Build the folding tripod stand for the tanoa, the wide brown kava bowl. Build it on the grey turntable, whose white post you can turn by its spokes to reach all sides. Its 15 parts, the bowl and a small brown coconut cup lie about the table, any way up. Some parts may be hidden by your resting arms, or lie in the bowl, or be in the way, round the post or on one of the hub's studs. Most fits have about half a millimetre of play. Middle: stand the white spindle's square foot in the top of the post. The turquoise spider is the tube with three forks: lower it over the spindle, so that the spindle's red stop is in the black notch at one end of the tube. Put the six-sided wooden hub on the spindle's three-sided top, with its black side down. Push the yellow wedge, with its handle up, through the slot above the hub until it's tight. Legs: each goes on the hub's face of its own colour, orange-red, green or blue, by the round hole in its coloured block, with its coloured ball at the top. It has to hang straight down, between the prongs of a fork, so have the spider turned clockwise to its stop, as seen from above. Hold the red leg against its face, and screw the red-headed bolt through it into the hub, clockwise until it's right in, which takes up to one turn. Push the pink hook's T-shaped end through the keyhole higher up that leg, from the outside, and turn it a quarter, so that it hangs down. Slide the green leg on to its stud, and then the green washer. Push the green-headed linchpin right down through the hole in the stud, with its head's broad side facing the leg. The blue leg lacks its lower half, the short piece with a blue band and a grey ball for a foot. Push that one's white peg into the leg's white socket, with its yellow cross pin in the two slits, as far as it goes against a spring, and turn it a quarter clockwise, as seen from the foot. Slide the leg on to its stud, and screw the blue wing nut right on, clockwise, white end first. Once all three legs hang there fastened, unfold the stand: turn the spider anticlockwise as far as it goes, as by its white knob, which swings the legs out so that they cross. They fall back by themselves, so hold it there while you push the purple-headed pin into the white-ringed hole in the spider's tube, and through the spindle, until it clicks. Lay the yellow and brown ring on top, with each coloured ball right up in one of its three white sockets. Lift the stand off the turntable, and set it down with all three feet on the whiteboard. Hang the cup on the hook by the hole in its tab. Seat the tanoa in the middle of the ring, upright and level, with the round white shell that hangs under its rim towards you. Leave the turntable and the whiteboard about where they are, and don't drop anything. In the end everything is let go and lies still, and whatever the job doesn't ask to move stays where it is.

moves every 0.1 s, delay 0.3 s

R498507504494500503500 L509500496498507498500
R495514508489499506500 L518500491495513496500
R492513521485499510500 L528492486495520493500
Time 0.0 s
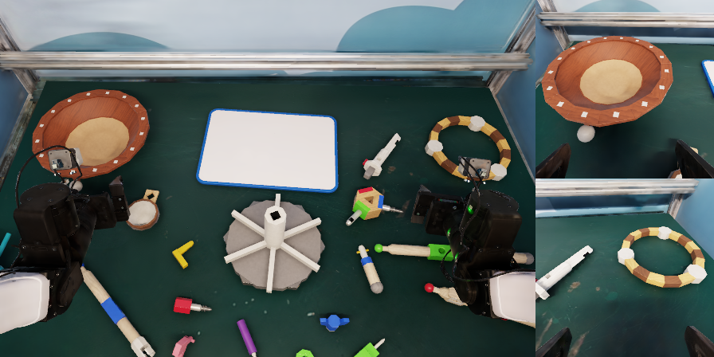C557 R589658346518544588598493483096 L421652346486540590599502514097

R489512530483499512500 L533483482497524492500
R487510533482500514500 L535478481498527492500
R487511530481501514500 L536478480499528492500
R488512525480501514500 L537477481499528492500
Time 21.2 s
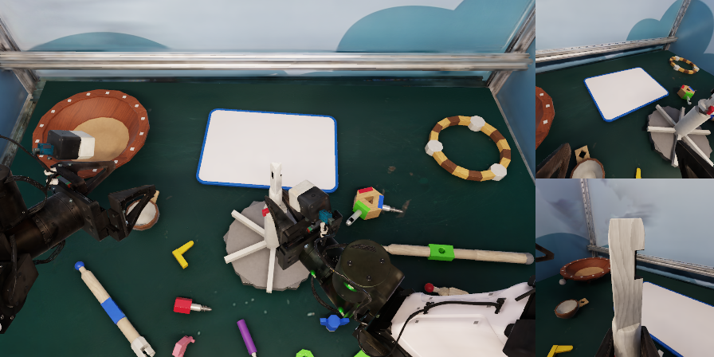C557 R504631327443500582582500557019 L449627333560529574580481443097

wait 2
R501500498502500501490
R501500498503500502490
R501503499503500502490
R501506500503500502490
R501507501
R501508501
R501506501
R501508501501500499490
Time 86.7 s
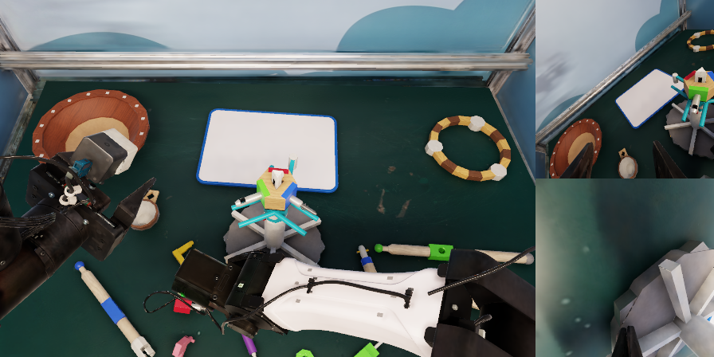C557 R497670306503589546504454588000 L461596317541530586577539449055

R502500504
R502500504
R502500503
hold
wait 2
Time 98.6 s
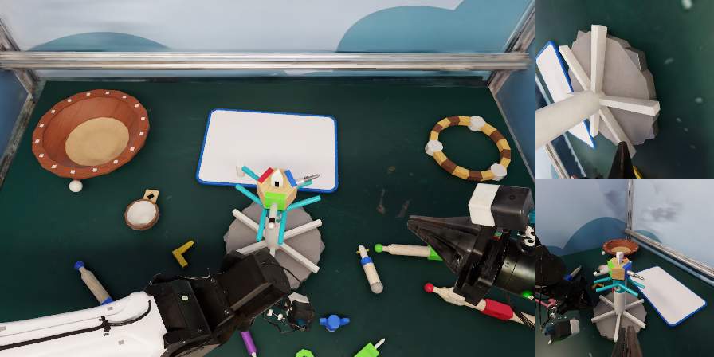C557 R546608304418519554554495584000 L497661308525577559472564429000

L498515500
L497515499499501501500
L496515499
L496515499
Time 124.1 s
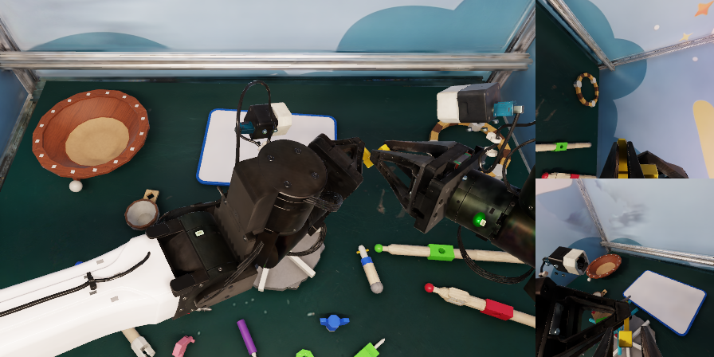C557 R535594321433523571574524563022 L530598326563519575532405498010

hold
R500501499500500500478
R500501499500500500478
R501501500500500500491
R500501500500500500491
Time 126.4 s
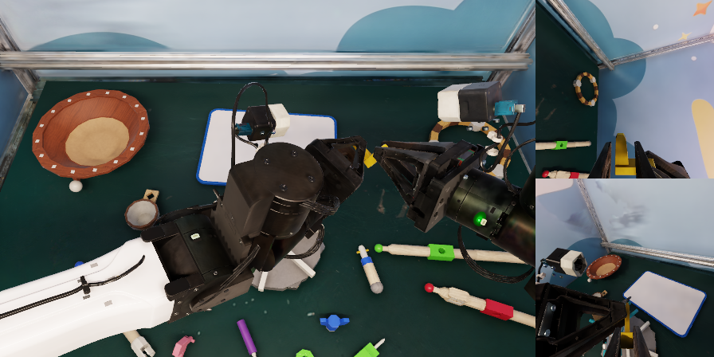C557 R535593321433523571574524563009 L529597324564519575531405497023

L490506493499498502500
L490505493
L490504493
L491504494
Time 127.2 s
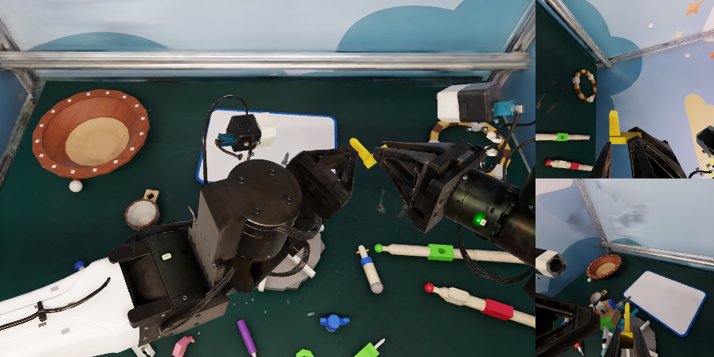C557 R535593321433523571574524563009 L526594319565517574530405496023

L495507500
L496505500
L498502500
hold
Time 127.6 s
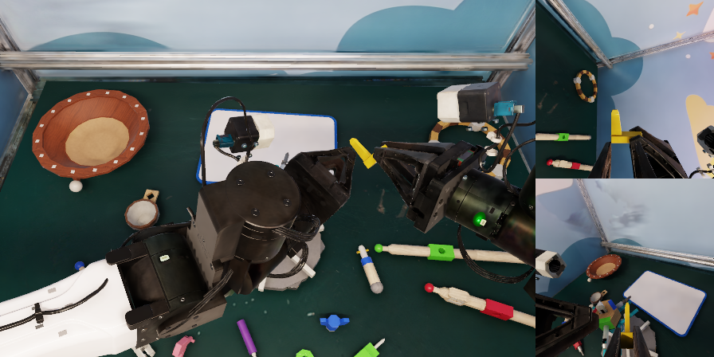C557 R535593321433523571574524563009 L525595318564518575531405496023

hold
hold
hold
L493503501501506506500
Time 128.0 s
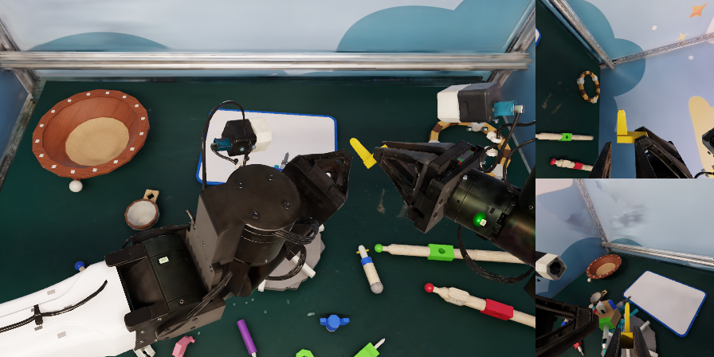C557 R535593321433523571574524563009 L524596318563519575532405497023

L486506502502512512500
R502501500500501499491 L473506503504516516500
R503503501499502498491 L464505504505517517500
R503504501 L469506500504517516500
R499510499497502494491 L471509495504518515500
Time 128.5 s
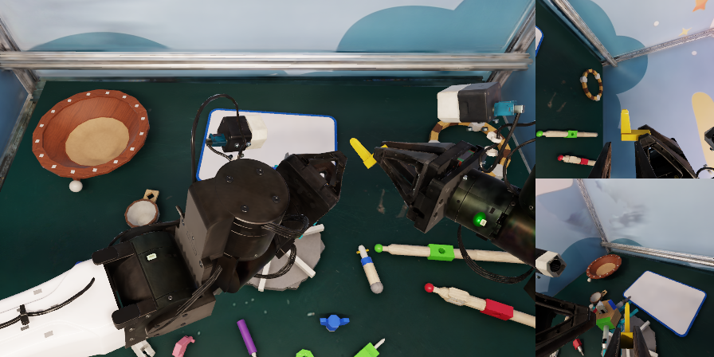C557 R535593321433523571574524563009 L521596319565522573536407495023

R495517496496501491491 L471513492504519514500
R493520494495501488491 L469515492504518513500
R488522489494499485491 L467514488505518511500
R486523487495498482491 L468513484506519510500
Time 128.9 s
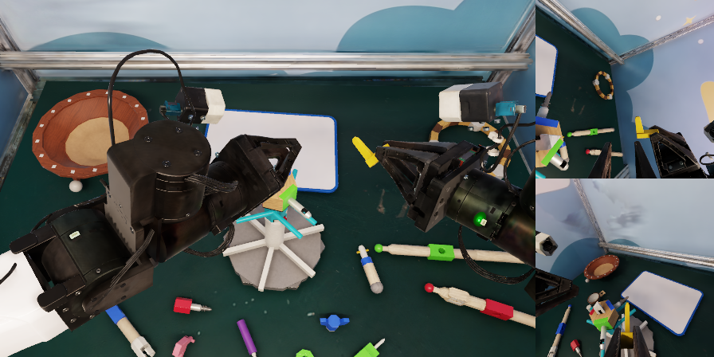C557 R536594321435524572576523561009 L507595322569527567546412487023

R485520486496498481491 L470514482506519509500
R486516486497497482491 L471514479507519507500
R487513487498497484491 L472516476508520506500
R489510488499497485491 L474517474507519505500
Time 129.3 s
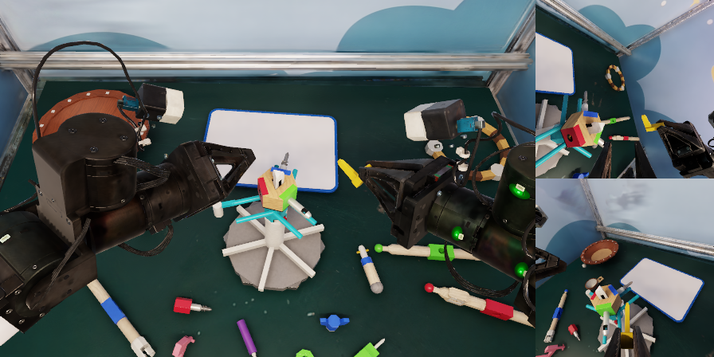C557 R531600317436535569576516563009 L493599320573532561553418479023

R488508489500497488491 L476517473508518503500
R488505490500496490491 L477518472509517502500
R488503492501496492491 L478519473508515501500
R488502498501497494491 L482518474508514500500
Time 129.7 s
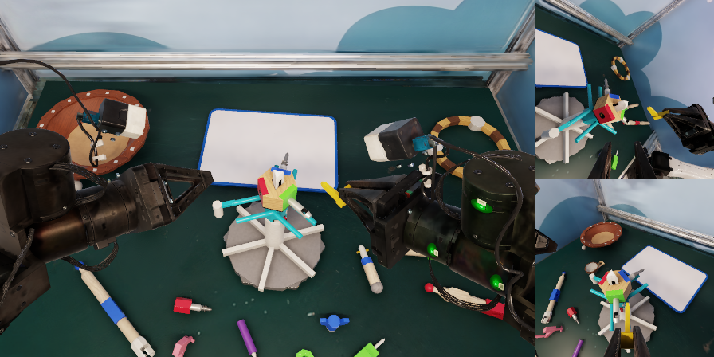C557 R526604313438544565574507566009 L481604315578532554554422468023

R489501502501498495491 L487516477508513500500
R490500505501499497491 L491515479507512499500
R491496505 L493512482506510499500
R491493504 L495508486505509499500
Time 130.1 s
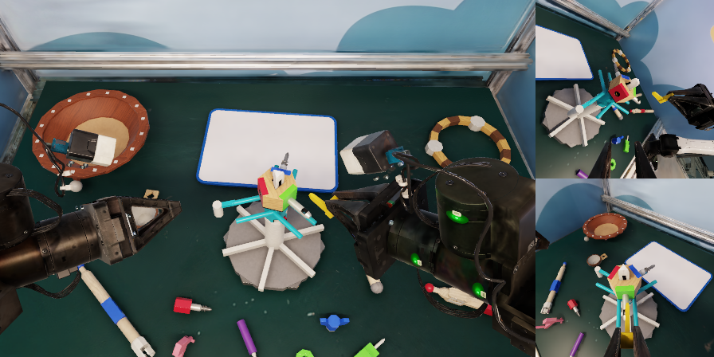C557 R522607311439549562572502569009 L472610309581530550553425459023

R491492504503498500491 L497506489504507499500
R490492505502498500491 L498506491504506499500
R491493505 L498507492503505499500
R490493505 L498506493503505499500
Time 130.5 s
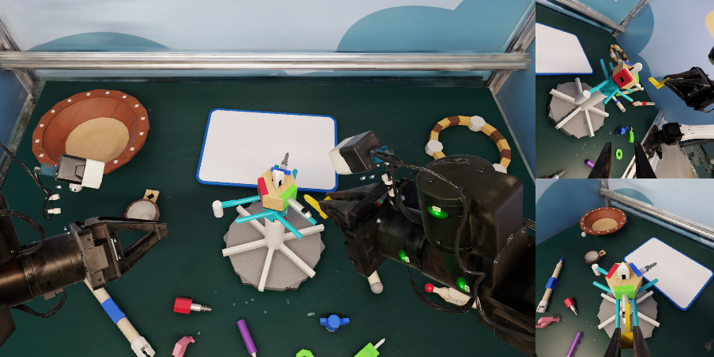C557 R520609312440551562572501569009 L468614304584527547550427453023

R491493504 L498504495503504499500
R491493504 L498505495502504499500
R491493504 L498503495502504499500
R492493503 L499501496502504499500
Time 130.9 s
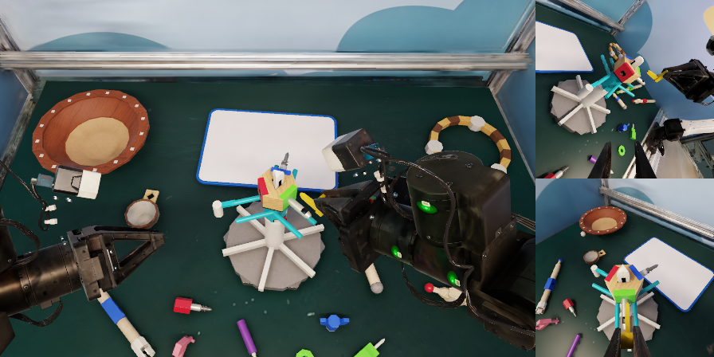C557 R519610313440551562572501569009 L467617302584526547549428451023

R493493501 L501500497502504499500
R494492500 L502500497501504499500
R495492500 L502500498501504499500
R495492500 L502498498501503499500
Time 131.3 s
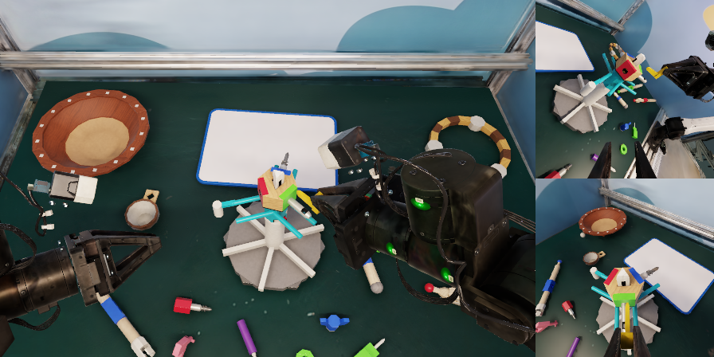C557 R518610314440551562572501569009 L465618302585526547549429450023

R495492500 L501498499
R495493500 L501498499
R497496500
R498498500
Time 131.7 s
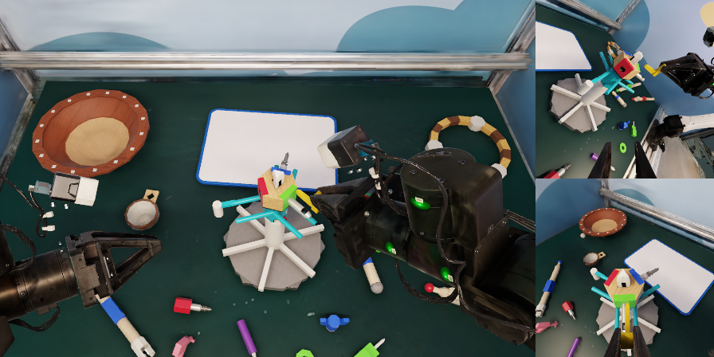C557 R518610314440551562572501569009 L466618301586525545548429449023

hold
hold
hold
hold
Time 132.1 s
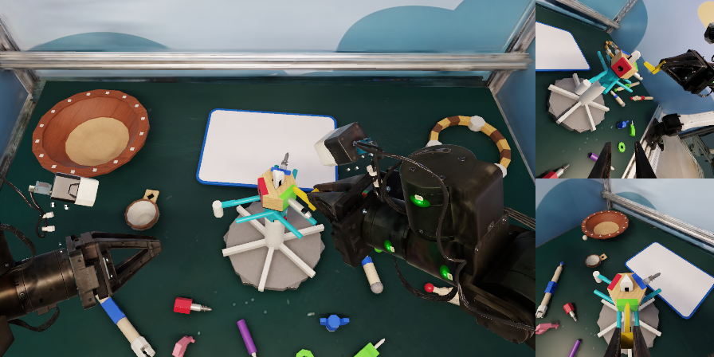C557 R517608314439550562571500570009 L466618301586524544547429448023

hold
R498501503
R496502506
R496502506
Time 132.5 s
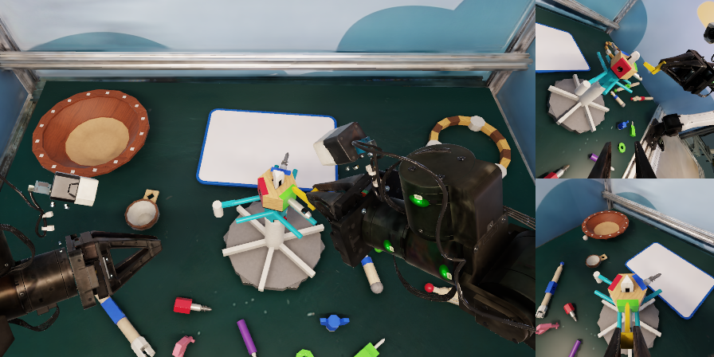C557 R516608314439550562571500570009 L466618301586524545547429448023

R496502506
R496501506
R496501506
R496503506
R496503506
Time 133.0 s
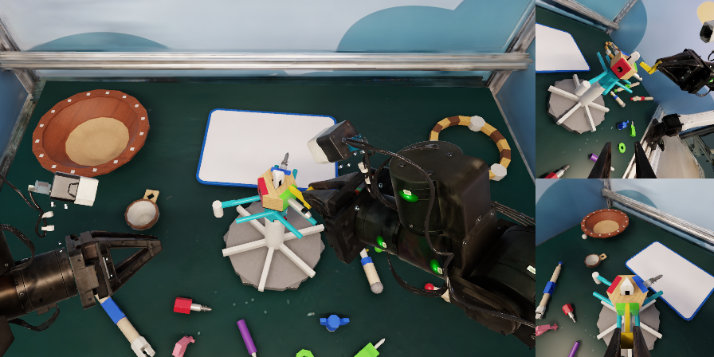C557 R515609316439551561571500570009 L466618301586524545547429448023

R496504506
R497504504
R499503503
R500503501
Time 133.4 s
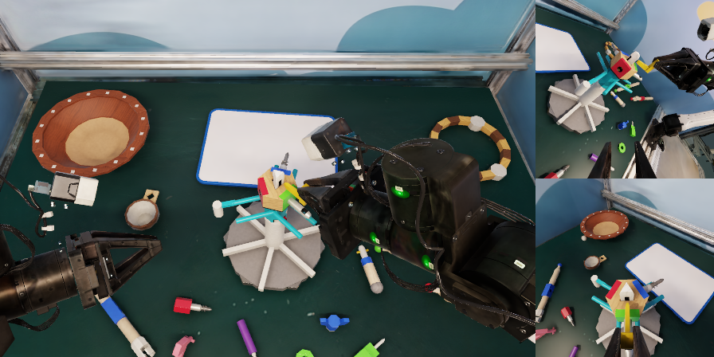C557 R514610317439550561571500570009 L466618301586524545547429448023

R501503501
R501503501
R501504501
R501504500
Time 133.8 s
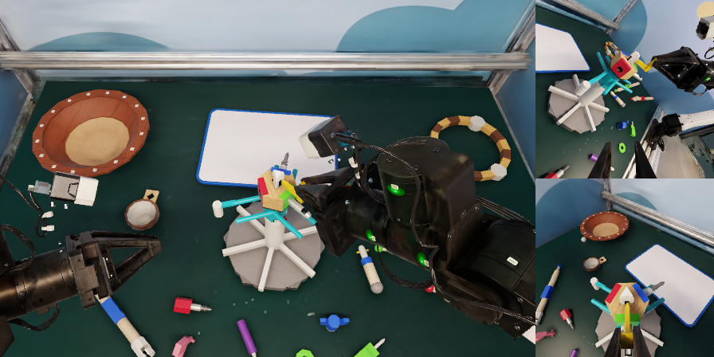C557 R513610318439549562571500570009 L466618301586524545547429448023

R501504500
R501505500
R501505500
R501505500
R501504500
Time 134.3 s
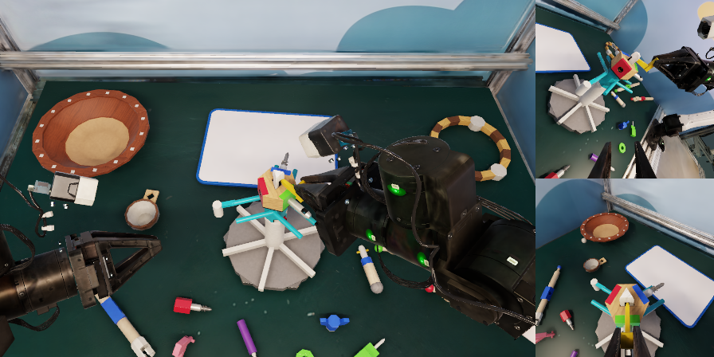C557 R513610318439549562571500570009 L466618301586524545547429448023

R500502500
hold
hold
hold
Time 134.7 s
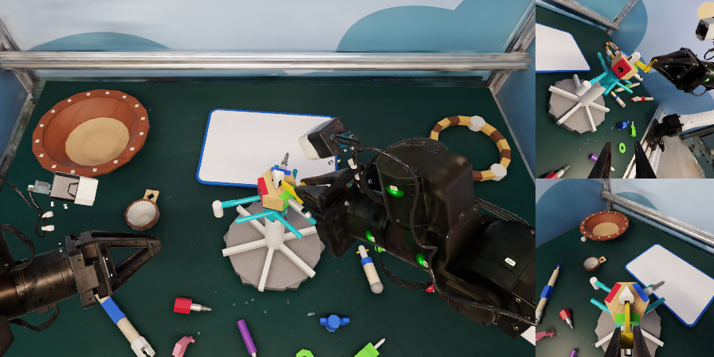C557 R513611318439550562571500570009 L466618301586524545547429448023

hold
R499500501
R497500503
R496500504
R495500505
R496498505
R496498505
R497498503
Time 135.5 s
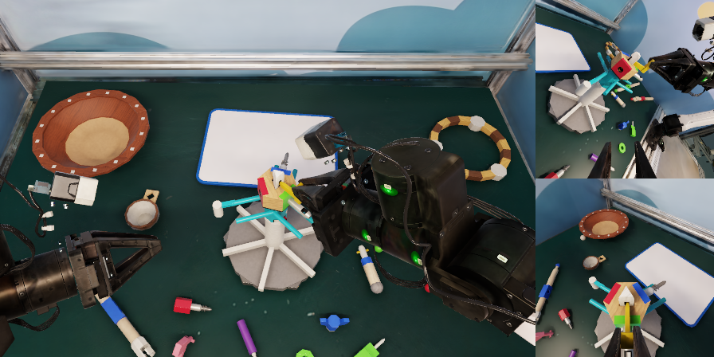C557 R512612319439550561571500570009 L466618301586524545547429448023

R498499501
hold
hold
hold
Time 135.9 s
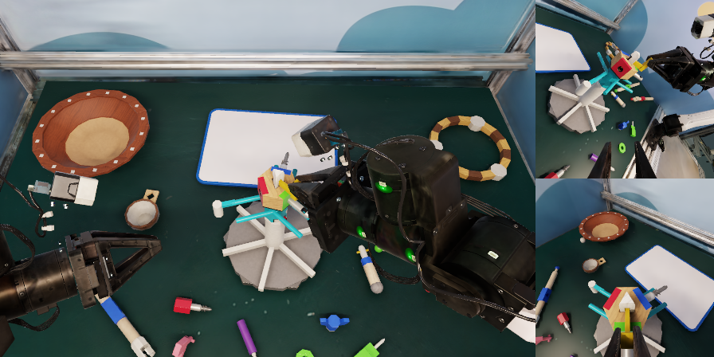C557 R511612320439549562571500570009 L466618301586524545547429448023

hold
hold
hold
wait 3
R497499503
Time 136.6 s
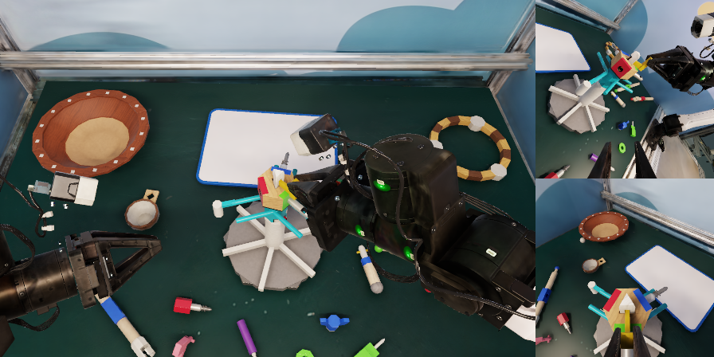C557 R511612320439549562571500570009 L466618301586524545547429448023

R494498506
R495498506
R495499506
R495500505500500501491
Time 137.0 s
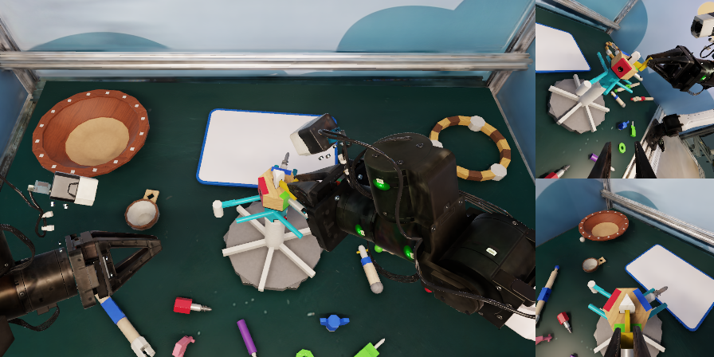C557 R511612321439550561571500570009 L466618301586524545547429448023

R494500506
R494500507
R493500507
R493501507
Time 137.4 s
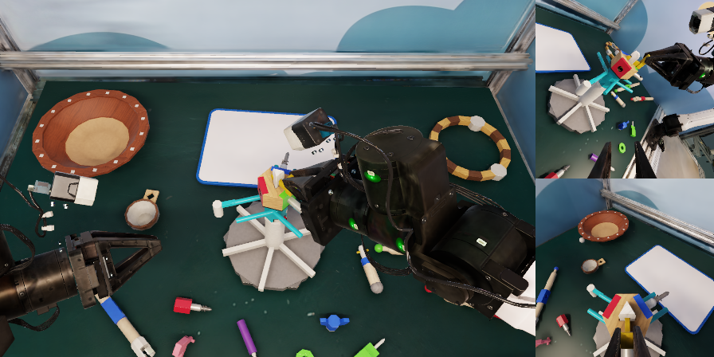C557 R509612322439551561571500570009 L466618301586524545547429448023

R495501505
R497501503
R497501502
R497501502
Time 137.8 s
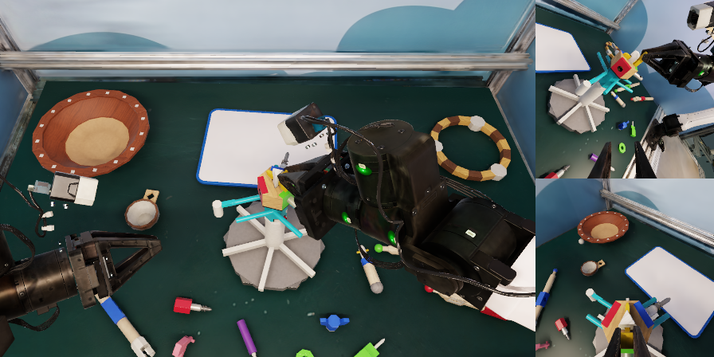C557 R508612324439551561571500571009 L466618301586524545547429448023

R498501503
R498501503
R498501502
R497501502
R498501502
R498501502
R498501502
R498501502
R499501502
R501501500
R503501498
R503502497500500500514
R503503497499500500514
R507502492499500499512
R512500488
R519497481498500497500
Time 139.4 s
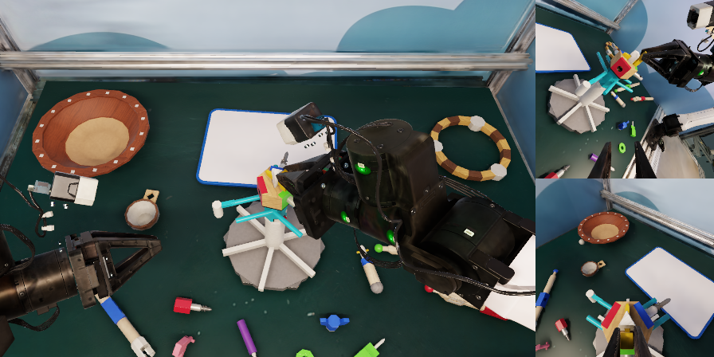C557 R507612324439551561571500571016 L466618301586524545547429448023

R526493475497500496500
R535496472497501491500
R542504472497502485500
R548514475496502478500
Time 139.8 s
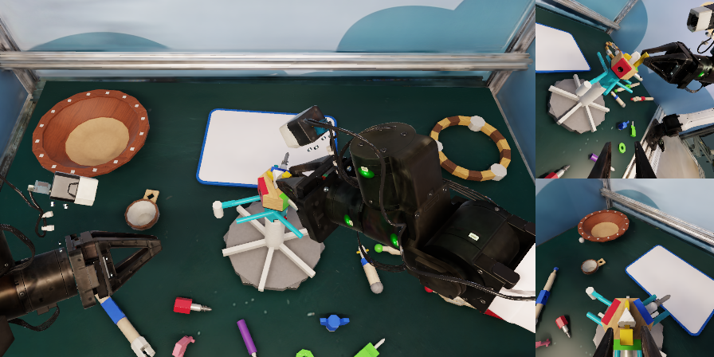C557 R509612322439551561571500571022 L466618301586524545547429448023

R552521479496502473500
R552524481495502471500
R552523481494501471500
R551522481493499472500
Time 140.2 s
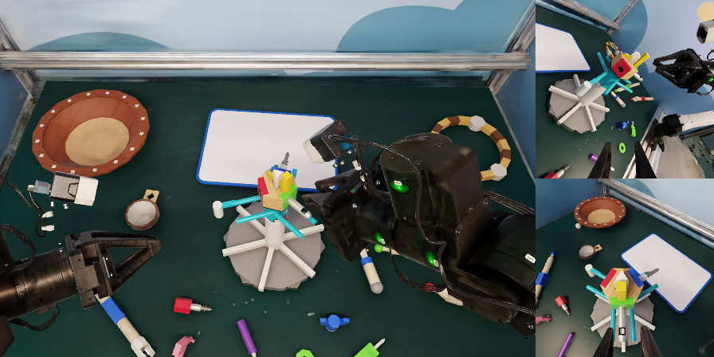C557 R518612316446559560571494570022 L466618301586524545547429448023

R551521481493499473500
R550522480491497473522
R548523480490496474522
R548523480488495474511
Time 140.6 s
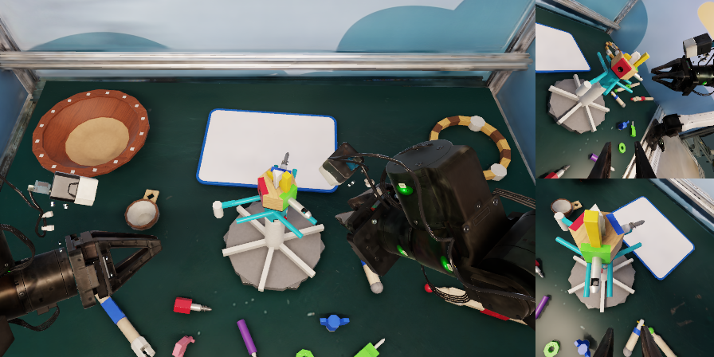C557 R531620313464574557568480570022 L466618301586524545547429448023

R547525481487494475500
R546527481485493475500
R546527480484492476500
R546529479482491477500
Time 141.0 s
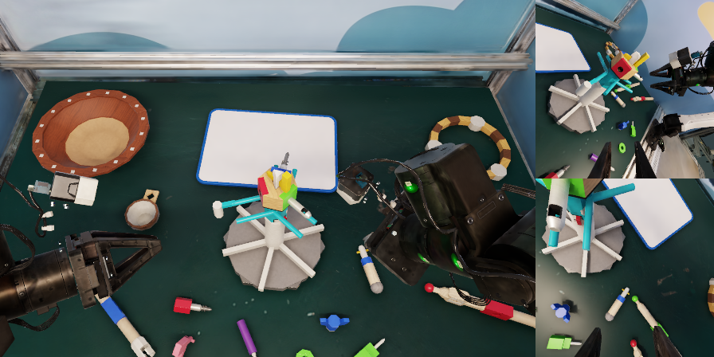C557 R543627311481585549561471574043 L466618301586524545547429448023

R546531478480491478500
R546534476478490479500
R546535475476489480500
R534524476482491485500
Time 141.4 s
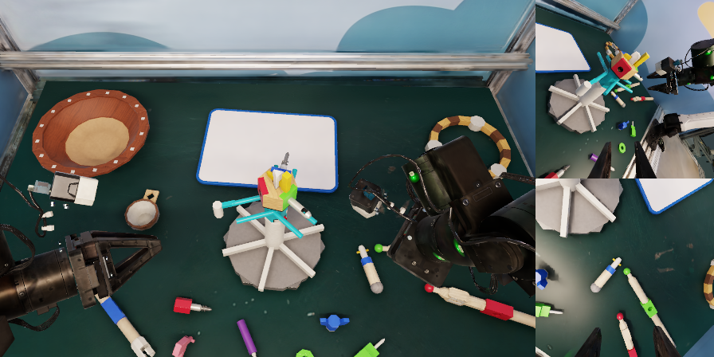C557 R554634310497593538552469580043 L466618301586524545547429448023

R533523477481491487500
R534525477480491488500
R530522478482493490500
R529523476481493490500
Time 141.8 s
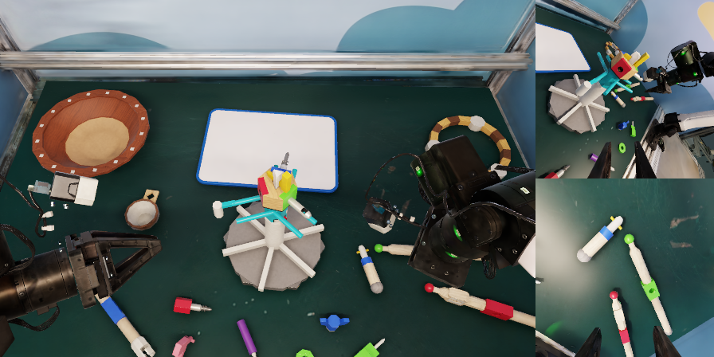C557 R565643309510597523543476587043 L466618301586524545547429448023

R526519477483493492500
R523517478484495493500
R522517479485496494500
R518514480487496496500
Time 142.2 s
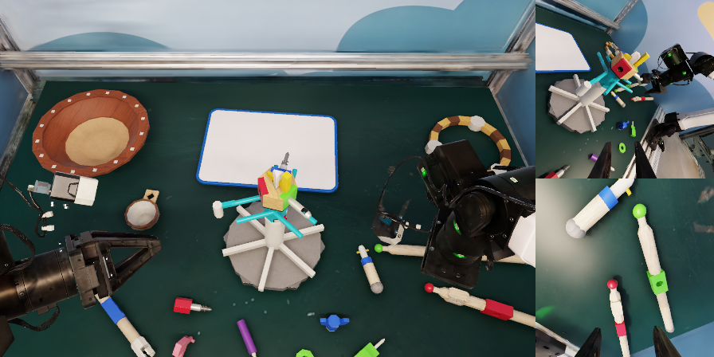C557 R572650307517598511537484591043 L466618301586524545547429448023

R517513480487497496500
R515511480488497496500
R511509480489497497500
R510508479490498498500
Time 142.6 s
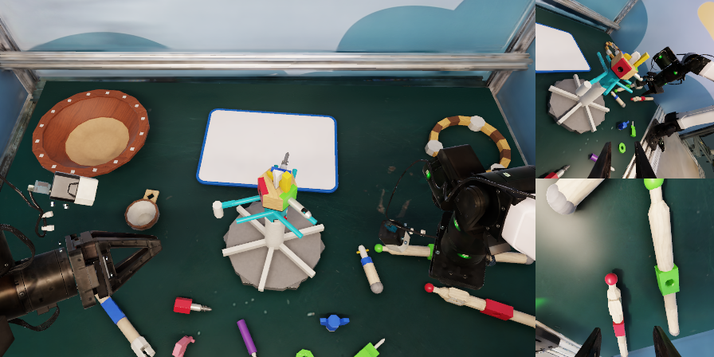C557 R578655307520598502535491593043 L466618301586524545547429448023

R509507479491498498500
R509507479491499498500
R508507479491499498500
R507505480491499498500
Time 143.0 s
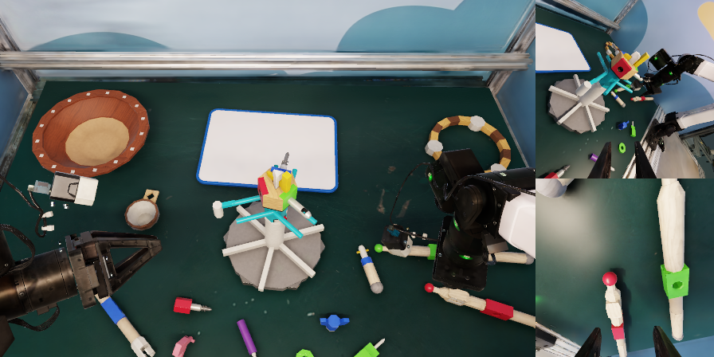C557 R580659306522598499534494594043 L466618301586524545547429448023

R506503480492499498500
R505501480492499498500
R505500480492499498500
R505499480492499498500
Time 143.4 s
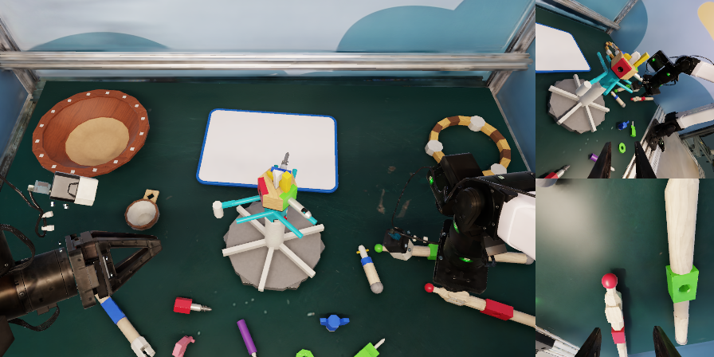C557 R581661306522598497534495594043 L466618301586524545547429448023

R505499480492499499500
R505499480492499499500
R504498483493499499500
R502497488496499499500
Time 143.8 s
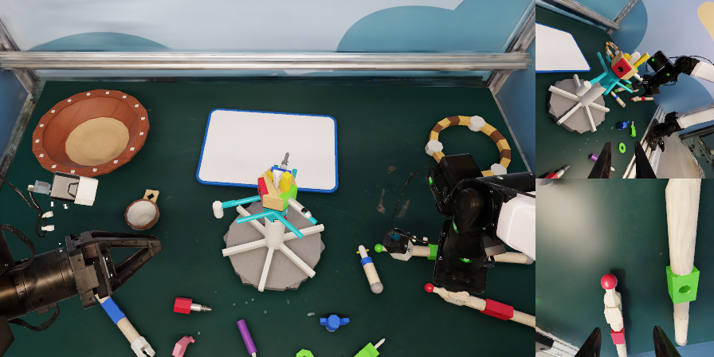C557 R581661305522597497534495594043 L466618301586524545547429448023

R501497493
R500498496
hold
hold
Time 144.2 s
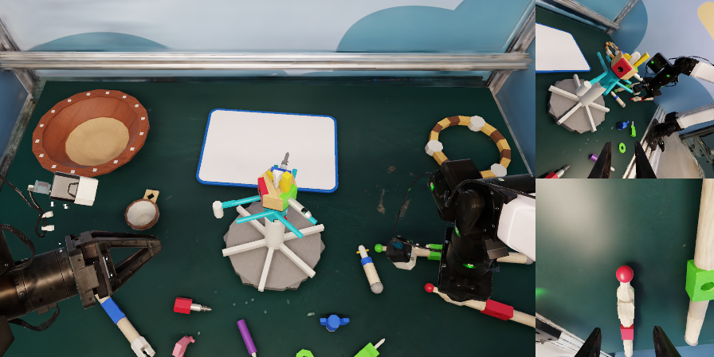C557 R583662301524597491533501594043 L466618301586524545547429448023

hold
hold
hold
hold
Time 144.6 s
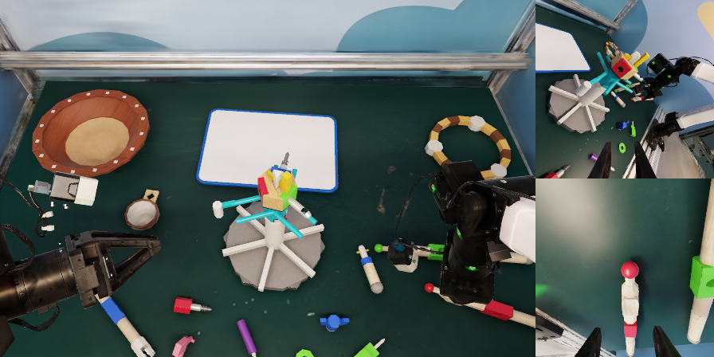C557 R583661300524597491533501594043 L466618301586524545547429448023

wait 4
R502508506502500500500
R503517509504499501500
R503516509504499501500
R503517507503499500500
R503516506
R503517503
R504516501499499500500
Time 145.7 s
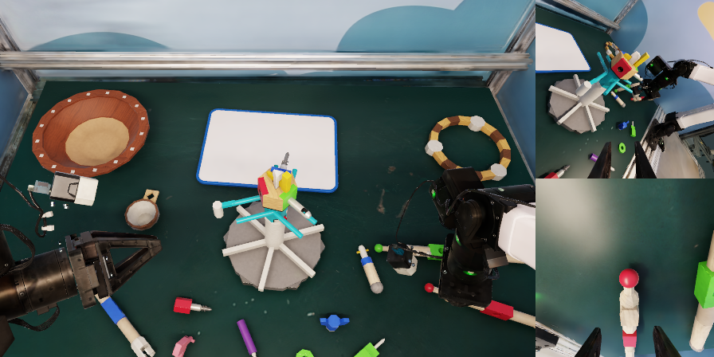C557 R583665301523597493532499595043 L466618301586524545547429448023

R504514502
R503513502
R503511501
R503511500498500500500
